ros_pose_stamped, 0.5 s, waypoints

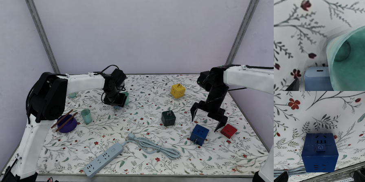R 265 -274 90, -21 14 -97, -58 -82 0, 94. L 447 131 22, 32 -9 -94, -25 -97 1, 64. Camera -162 1 650, 76 3 -65, 2 -100 -2
right_pose: {position: {x: 0.2652, y: -0.2742, z: 0.0902}, orientation: {x: -0.945, y: 0.301, z: 0.124, w: 0.037}}
right_gripper: {position: 0.0938}
left_pose: {position: {x: 0.4473, y: 0.1314, z: 0.0220}, orientation: {x: 0.977, y: -0.125, z: 0.168, w: 0.027}}
left_gripper: {position: 0.0639}

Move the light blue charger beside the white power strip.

right_pose: {position: {x: 0.2652, y: -0.2742, z: 0.0902}, orientation: {x: -0.945, y: 0.301, z: 0.125, w: 0.036}}
left_pose: {position: {x: 0.4481, y: 0.1322, z: 0.0186}, orientation: {x: 0.978, y: -0.124, z: 0.169, w: 0.024}}
left_gripper: {position: 0.0237}
